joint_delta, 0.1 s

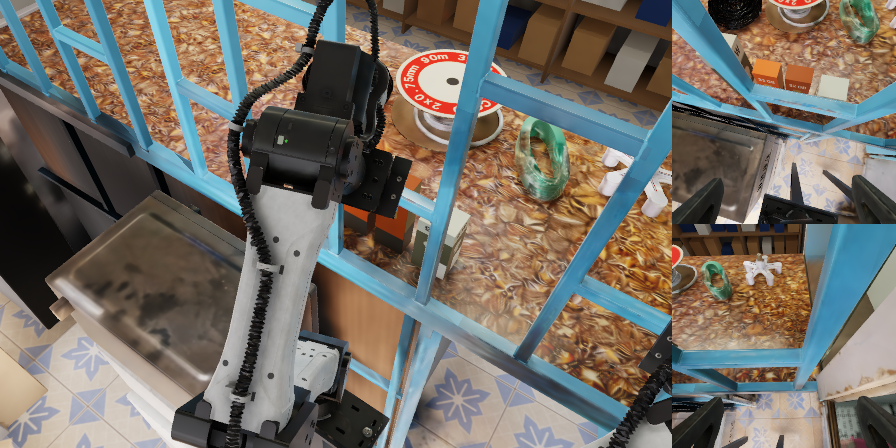R joints -42 39 65 -67 -33 -26, 188 -218 325, 83 -2 -55, -2 -100 0, 94. L joints 18 51 89 -88 1 5, 157 219 360, 62 19 -76, 24 -97 -5, 93. Camera -231 -22 828, 52 36 -78, 57 -82 0

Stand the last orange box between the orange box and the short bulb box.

L505490503523520496501
